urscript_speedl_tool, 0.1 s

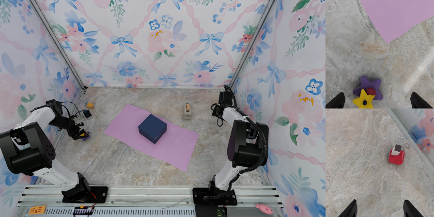R 367 720 535, 36 78 51, 85 -5 -52, 57. L -439 730 428, 32 92 24, 59 0 -81, 84. Camera 822, 0 78 62, 100 -1 0

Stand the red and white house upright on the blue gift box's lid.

speedl(in_tool([0.025, 0.023, 0.029, -0.08, -0.05, 0.17]), a=5) # right
rq_move(97) # right
speedl(in_tool([-0.028, -0.018, 0.000, 0.03, -0.09, -0.06]), a=5) # left
rq_move(22) # left
